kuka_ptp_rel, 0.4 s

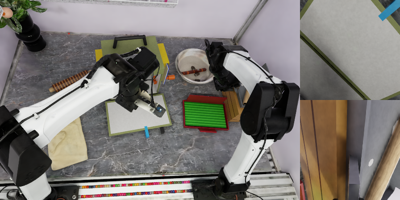R joints 1 118 94 -70 45 3, 380 -412 109, -5 -71 -71, 2 -71 71, 18. L joints -46 110 102 -67 -1 81, 298 5 153, 18 -16 -97, -78 58 -24, 28. Camera 12 22 734, 44 -10 -89, -5 -99 9

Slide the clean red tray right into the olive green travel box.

R: PTP_REL {A1 1.84, A2 -5.02, A3 3.37, A4 -5.51, A5 -4.12, A6 0.15}
L: PTP_REL {A1 -4.71, A2 3.38, A3 0.94, A4 7.07, A5 -4.81, A6 -7.19}
L: GRIP(18.1)
